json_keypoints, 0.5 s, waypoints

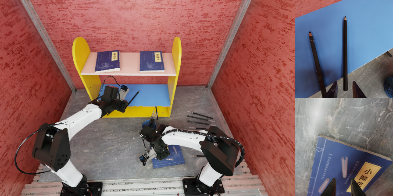R 154 -96 49, -2 -3 -100, 89 45 -3, 23. L 428 100 182, 63 -37 -69, -50 -86 0, 23. Camera -125 -22 855, 66 -2 -75, -3 -100 0
{"right": {"points": [156.0, -92.3, 168.9, 134.9, -105.5, 49.6, 173.3, -86.0, 48.4]}, "left": {"points": [353.3, 143.5, 264.8, 417.5, 81.0, 182.1, 439.2, 118.2, 182.1]}}

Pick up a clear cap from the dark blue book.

{"right": {"points": [154.9, -93.1, 138.6, 135.5, -104.1, 18.7, 173.7, -84.1, 18.5]}, "left": {"points": [381.1, 127.6, 247.0, 446.6, 63.6, 166.7, 468.5, 100.0, 166.7]}}
